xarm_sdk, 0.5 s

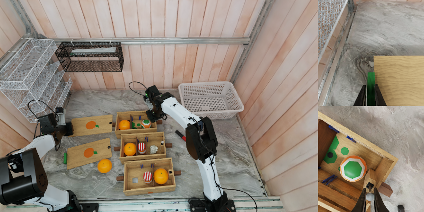R 436 -46 101, 28 19 -94, 55 -83 -1, 12. L 397 426 95, 73 14 -67, 14 -99 -5, 11. Camera -119 -62 882, 63 -1 -77, -2 -100 0
right.set_servo_cartesian([435.5, -46.1, 100.9, -179.6, -20.2, 33.3])
right.set_gripper_position(106)
left.set_servo_cartesian([396.6, 426.4, 94.8, -175.7, -47.8, 4.7])
left.set_gripper_position(98)

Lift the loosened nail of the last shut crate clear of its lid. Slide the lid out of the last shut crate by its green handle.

right.set_gripper_position(46)
left.set_servo_cartesian([407.7, 412.3, 104.0, -178.2, -50.2, 2.0])
left.set_gripper_position(40)
